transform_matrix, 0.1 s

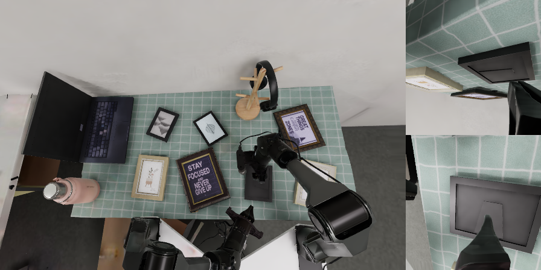R 231 -122 88, -31 6 -95, 95 3 -31, 57. L 86 -101 75, 60 -41 -68, 57 82 1, 0. Camera 153 8 893, 27 10 -96, 4 -100 -9
right matrix: -0.013 0.951 -0.308 0.231 0.998 0.033 0.060 -0.122 0.067 -0.306 -0.950 0.088; gripper: 0.057
left matrix: -0.558 0.573 0.601 0.086 0.397 0.819 -0.413 -0.101 -0.729 0.008 -0.684 0.075; gripper: 0.000

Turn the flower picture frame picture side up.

right matrix: 0.050 0.931 -0.362 0.246 0.994 -0.012 0.106 -0.127 0.094 -0.365 -0.926 0.075; gripper: 0.058
left matrix: -0.518 0.628 0.581 0.089 0.484 0.775 -0.407 -0.113 -0.705 0.071 -0.705 0.058
